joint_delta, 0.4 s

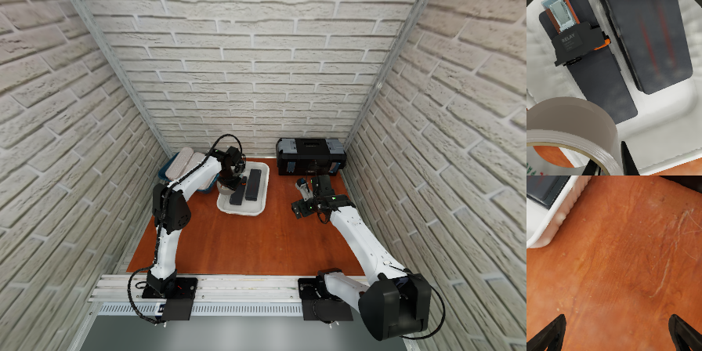R joints 9 70 55 -45 -8 -14, 298 -238 161, 45 20 -87, 42 -91 1, 93. L joints -26 128 121 -75 2 4, 415 92 121, 9 -8 -99, -51 -86 3, 17. Camera -47 -57 800, 63 0 -78, 0 -100 1

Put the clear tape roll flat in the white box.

R500500500500500500501 L452538473576488441483
